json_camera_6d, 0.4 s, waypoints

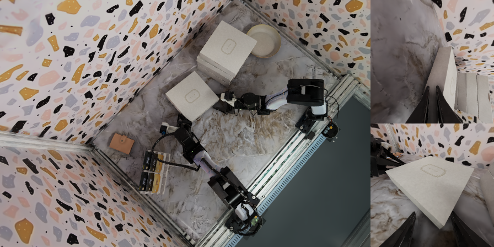R 162 -111 1174, -93 -11 34, 17 -97 16, 66. L -25 -33 1145, -23 -75 62, 13 -66 -74, 13. Camera 1164, 0 -16 -99
{"right": {"position": [0.162, -0.111, 1.174], "rotation": [-0.315, -0.213, -0.925, 0.174, -0.971, 0.165], "gripper": 0.066}, "left": {"position": [-0.025, -0.033, 1.145], "rotation": [-0.966, 0.088, -0.245, 0.128, -0.659, -0.741], "gripper": 0.013}}

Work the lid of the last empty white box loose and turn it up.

{"right": {"position": [0.160, -0.105, 1.171], "rotation": [-0.305, -0.205, -0.930, 0.152, -0.975, 0.165], "gripper": 0.066}, "left": {"position": [-0.014, -0.051, 1.128], "rotation": [-0.964, 0.034, -0.264, 0.197, -0.577, -0.793], "gripper": 0.012}}
